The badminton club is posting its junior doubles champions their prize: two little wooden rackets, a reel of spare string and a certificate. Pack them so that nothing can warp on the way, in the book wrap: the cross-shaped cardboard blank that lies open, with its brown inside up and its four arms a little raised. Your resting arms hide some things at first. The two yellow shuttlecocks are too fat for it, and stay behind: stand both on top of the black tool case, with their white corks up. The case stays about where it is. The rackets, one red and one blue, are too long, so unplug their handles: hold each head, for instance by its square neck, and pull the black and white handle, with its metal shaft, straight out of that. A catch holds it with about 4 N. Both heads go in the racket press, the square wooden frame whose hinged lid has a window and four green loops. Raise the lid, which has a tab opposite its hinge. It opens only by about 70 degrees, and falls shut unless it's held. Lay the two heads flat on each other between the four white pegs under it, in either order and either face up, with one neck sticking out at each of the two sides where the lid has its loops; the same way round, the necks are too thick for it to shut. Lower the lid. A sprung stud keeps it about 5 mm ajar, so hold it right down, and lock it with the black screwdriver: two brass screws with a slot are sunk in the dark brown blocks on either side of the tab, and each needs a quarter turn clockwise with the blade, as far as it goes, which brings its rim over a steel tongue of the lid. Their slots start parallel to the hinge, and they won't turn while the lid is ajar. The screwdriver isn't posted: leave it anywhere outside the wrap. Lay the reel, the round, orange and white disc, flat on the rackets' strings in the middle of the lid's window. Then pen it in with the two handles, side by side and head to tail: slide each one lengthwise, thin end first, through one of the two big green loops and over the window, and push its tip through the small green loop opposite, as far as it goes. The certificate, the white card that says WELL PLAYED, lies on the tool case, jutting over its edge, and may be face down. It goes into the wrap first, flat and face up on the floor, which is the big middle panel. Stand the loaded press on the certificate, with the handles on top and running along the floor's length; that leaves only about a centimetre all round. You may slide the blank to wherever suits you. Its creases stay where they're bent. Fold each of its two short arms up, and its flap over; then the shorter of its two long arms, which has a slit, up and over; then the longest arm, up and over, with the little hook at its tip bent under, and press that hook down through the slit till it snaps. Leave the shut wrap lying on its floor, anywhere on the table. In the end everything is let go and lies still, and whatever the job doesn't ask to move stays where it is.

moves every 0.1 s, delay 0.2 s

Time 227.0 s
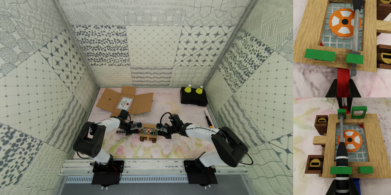C550 R526702328427568504508503600018 L486709332565576497498498400016

R513521492497499492490 L497499499501501500515
R517526490496501490490 L493500504
R518527488495501490490 L481494506503499502500
R520529488495501489490 L471488506503499502500
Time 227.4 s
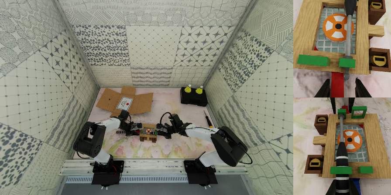C550 R525703328427568504507502600018 L487708330567574494496495400035

R519529488495501489490 L460484507501499501500
R519528488495501489490 L455483505498501500500
R519528488495501489490 L465489500498502500500
R519528489495501489490 L464498494492504499500
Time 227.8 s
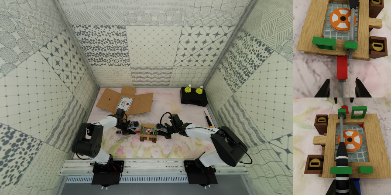C550 R525703328427568504507502600018 L478703333568573496499495400035

R519528489495501489490 L460505489485504497500
R519528488495501489490 L464506491486504497500
R519528488495501489490 L462503490486504497500
R519528488495501489490 L466501486486505496500
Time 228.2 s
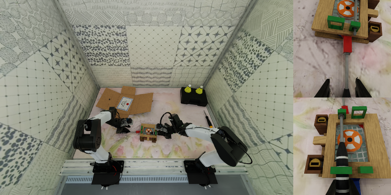C550 R525703328427568504507501600018 L466703335571570490500486401035

R519528488495501489490 L467501487485505496500
R519528488495501489490 L470502486486504497500
R519528489495501489490 L475500483487505498500
R519528489495501489490 L481503483490505500500
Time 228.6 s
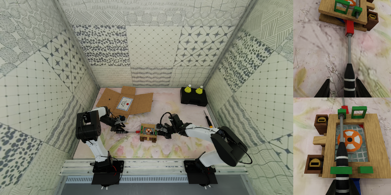C550 R525703328427568504507501600018 L457703336575564482498476403035

R519528489495501489490 L485507483492505502500
R519528488495501489490 L489511483493505502500
R519528488495501489490 L489512485494504503500
R519528488495501489490 L489513486494503503500
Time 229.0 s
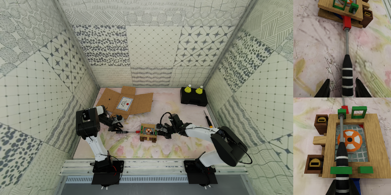C550 R525703328427568504507501600018 L455704335576561479495472404035

R519528488495501489490 L488514487495503503500
R519528489495501489490 L489512488495503503500
R519528489495501489490 L489514488496503504500
R519528488495501489490 L489514489497503504500
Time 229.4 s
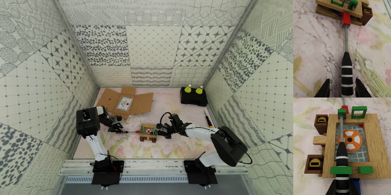C550 R525703328427568504507501600018 L454706334577560477495471405035

R519528488495501489490 L490513489497503504500
R519528488495501489490 L490512488496503504500
R519528489495501489490 L491510487495503504500
R519528488495501489490 L491509487495502503500
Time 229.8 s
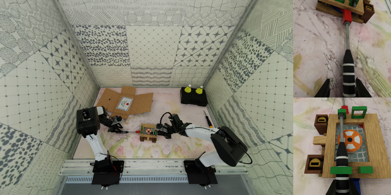C550 R525703328427568504507501600018 L453707335577560478494472404035

R519528488495501489490 L491508487495502503500
R519528488495501489490 L492508487496502503500
R519528489495501489490 L493507488496502503500
R519528489495501489490 L496504492497502502500
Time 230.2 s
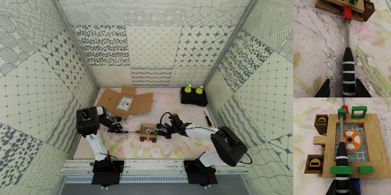C550 R525703328427568504507501600018 L452708334576561477495470405035

R519528489495501489490 L498502496
R519528488495501489490 L499500498
R519528488495501489490
R519528488495501489490
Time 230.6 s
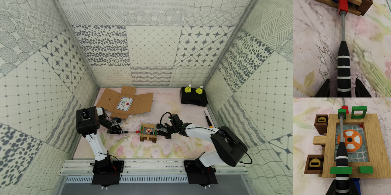C550 R525703328427568504507501600018 L451710332574562474493468405035

R519528488495501489490
R519528488495501489490 L501498499
R519528489495501489490 L501498499
R519528489495501489490
R519528488495501489490
R519528488495501489490
R519528488495501489490
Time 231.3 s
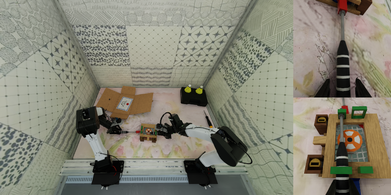C550 R525703328427568504507501600018 L451709332574562473493468406035

R519528489495501489490
R519528489495501489490 L501500501500500500472
R519528489495501489490 L501500501500500500472
R519528488495501489490 L501500501500500500486
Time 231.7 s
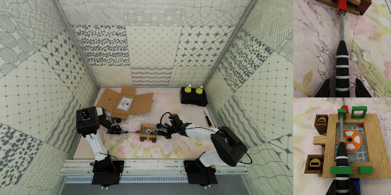C550 R525703328427568504507501600018 L451709331574562473493467406021

R519528488494501489490 L501500501500500500490
R519528488494502489490 L501500501500500500490
R519528488494502489490 L500500501500500500490
R519528488494502489490
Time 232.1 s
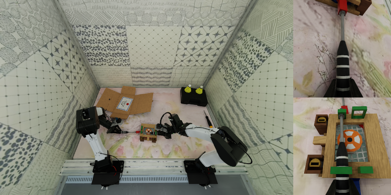C550 R525703328427568504507501600018 L451709331574562473493467406019

R519528488494502489490
R519528489494502489490
R519528489494502489490
R519528489494502489490
R519528488494502489490
R519528488494501489490
R519528488494502489490
R519528488494502489490 L500498501501500502490
R519528488494502489490 L499496500501500503490
R519528489494502489490 L495493500501500505490
R519528488494502489490 L490491501501500507490
R519528488494502489490 L485491501501500507490
R519528488494502489490 L482492501501501506490
R519528489494502489490 L483494498501501505490
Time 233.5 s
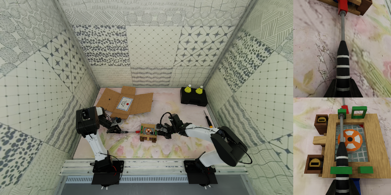C550 R525703328427568504507501600018 L450708332573563473494467406019

R520528488494502489490 L483496498501501504490
R520528488494502489490 L485497497501501503490
R520528488494502489490 L487497498501502503490
R520528488494502489490 L488498497
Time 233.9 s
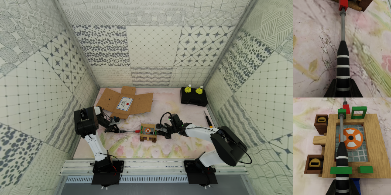C550 R525703328427568504506501600018 L446708333572565474496467406019

R520528488494502489490 L489498497
R520528488494502489490 L489499497
R520528488494502489490 L491500497
R520528488494502489490 L494501496
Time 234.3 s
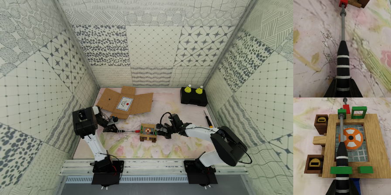C550 R525703328427568504506501600018 L443707333571566475496468405019

R520528488494502489490 L496501496
R520528488494502489490 L497501496
R520528488494502489490 L497501496
R520528488494502489490 L497501497
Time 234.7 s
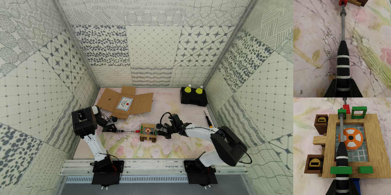C550 R525703328427568504506501600018 L442707333571566475496468405019

R520528488494502489490 L497501497
R520528488494502489490 L498500498
R520528488494502489490
R520528488494502489490
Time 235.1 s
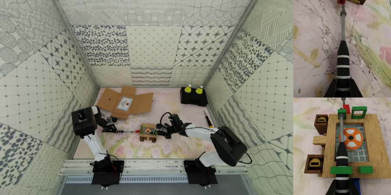C550 R525703328427568504506501600018 L441707332570567474495468406019

R520528488494502489490
R520528488494502489490
R520528488494502489490
R520528488494502489490 L502496503
R520528488494502489490 L503492505
R520528488494502489490 L506485511
R520528488494502489490 L510480515500501499490
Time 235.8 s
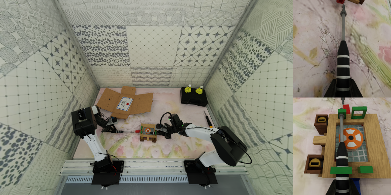C550 R525703328427568504506501600018 L441706333569567473495468406019

R520528488494502489490 L517481519499502499490
R520528488494502489490 L521486518498502499490
R520528488494502489490 L521491514497501498490
R520528488494502489490 L520496509497499498490
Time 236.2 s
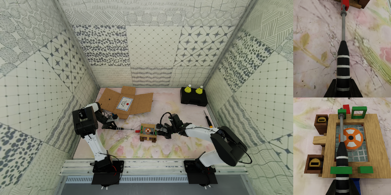C550 R525703328427568504506501600018 L443702338567569472492470405018

R520528488494502489490 L519497506498498498490
R520528488494502489490 L519498505499498498490
R520528488494502489490 L517499505499498498490
R520528488494502489490 L515499505500498498490
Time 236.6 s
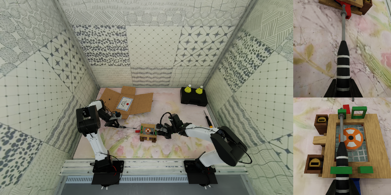C550 R525703328427568504506501600018 L448701340566568469490467406018

R520528488494502489490 L514500505501497498490
R520528488494502489490 L514501505501497498490
R520528488494502489490 L515502505502497498490
R520528488494502489490 L512502504502498498490
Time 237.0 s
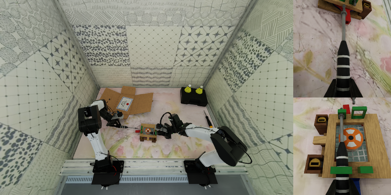C550 R525703328427568504506501600018 L451701340567567468489465407018

R520528488494502489490 L509501504502498498490
R520528488494502489490 L507500505503498499490
R520528488494502489490 L506500505503498499490
R520528488494502489490 L506500505503498499490
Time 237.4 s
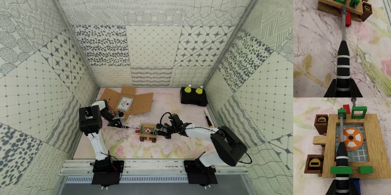C550 R525703328427568504506501600018 L452701340567567467489465407018

R520528488494502489490 L506500504503498499490
R520528488494502489490 L505500504503498499490
R520528488494502489490 L504499503502499499490
R520528488494502489490 L502497503
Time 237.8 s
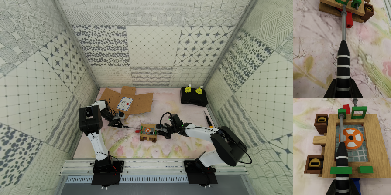C550 R525703328427568504506501600018 L453702340568566468490465407018

R520528488494502489490 L501497502
R520528488494502489490 L500497501
R520528488494502489490 L499498501
R520528488494502489490 L499499500
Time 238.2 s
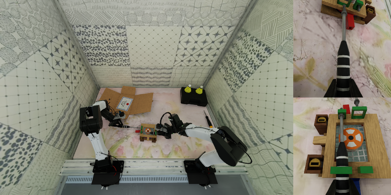C550 R525703328427568504506501600018 L454702341568566470491466406018

R520528488494502489490
R520528488494502489490
R520528488494502489490 L500500500
R520528488494502489490 L501501500501500499490
R520528488494502489490 L504502501501501499490
R520528488494502489490 L506504501501502498490
R520528488494502489490 L508505501501502497490
R520528488494502489490 L509506501501502497490
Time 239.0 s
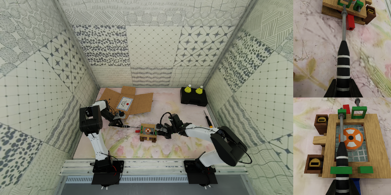C550 R525703328427568504506501600018 L454702341568566470490467406018

R520528488494502489490 L509506501501502497490
R520528488494502489490 L510506500
R520528488494502489490 L508506499
R520528488494502489490 L508506498
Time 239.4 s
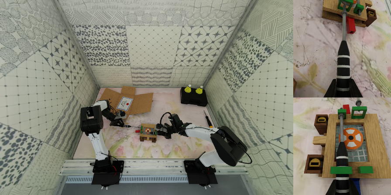C550 R525703328427568504506501600018 L457701342569566470488470405018

R520528488494502489490 L509505498
R520528488494502489490 L508505498
R520528488494502489490 L508504498
R520528488494502489490 L507504499
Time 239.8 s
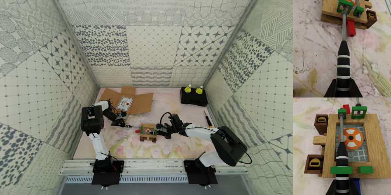C550 R525703328427568504506501600018 L459702342569565469487470406018

R520528488494502489490 L508503499
R520528488494502489490 L508502499
R520528488494502489490 L508502498
R520528488494502489490 L508501499
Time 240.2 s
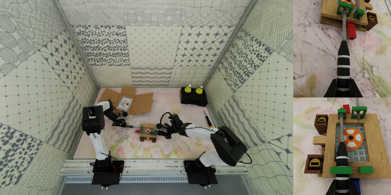C550 R525703328427568504506501600018 L461703342569565469487469406018

R520528488494502489490 L509501499
R520528488494502489490 L510501499
R520528488494502489490 L509501499
R520528488494502489490 L509501500
